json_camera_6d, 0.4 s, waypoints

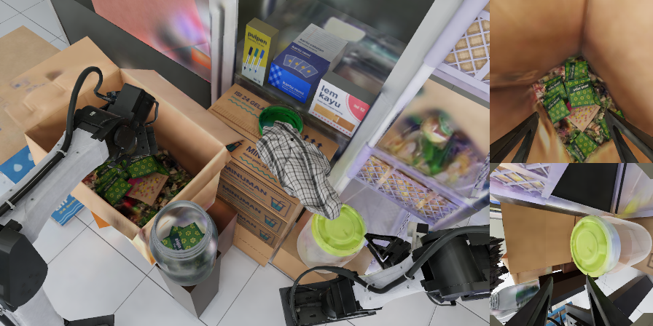R 319 200 861, -59 -39 71, 37 65 66, 46. L -284 -37 811, -28 4 96, 94 -19 28, 92. Camera 1297, 8 -51 -86
{"right": {"position": [0.319, 0.200, 0.861], "rotation": [0.722, -0.650, 0.240, 0.369, 0.653, 0.661], "gripper": 0.046}, "left": {"position": [-0.284, -0.037, 0.811], "rotation": [-0.195, -0.981, -0.012, 0.940, -0.190, 0.283], "gripper": 0.092}}

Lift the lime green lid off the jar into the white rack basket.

{"right": {"position": [0.342, 0.260, 0.926], "rotation": [0.753, -0.526, 0.395, 0.081, 0.670, 0.738], "gripper": 0.045}, "left": {"position": [-0.275, 0.000, 0.897], "rotation": [-0.348, -0.936, -0.048, 0.875, -0.343, 0.343], "gripper": 0.092}}
